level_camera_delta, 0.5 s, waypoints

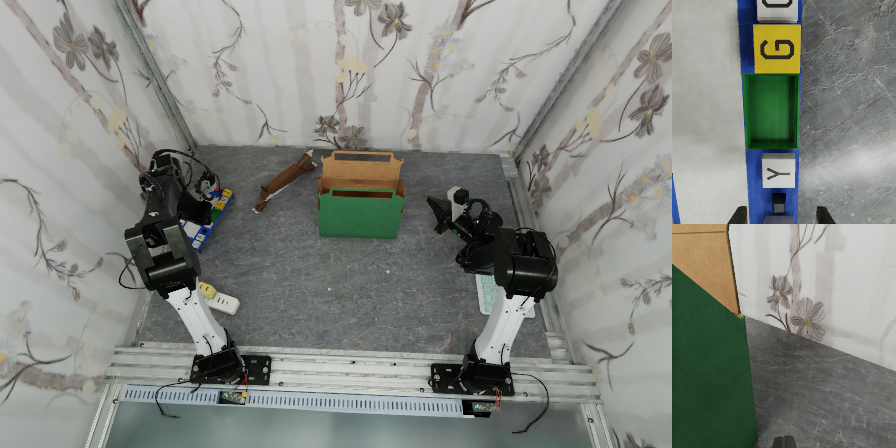R 278 857 576, -65 2 76, 76 2 65, 0. L -393 898 536, 8 98 16, 93 -2 -36, 33. Camera 974, 0 86 50, 100 0 0

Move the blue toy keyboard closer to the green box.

L501531502500500500501
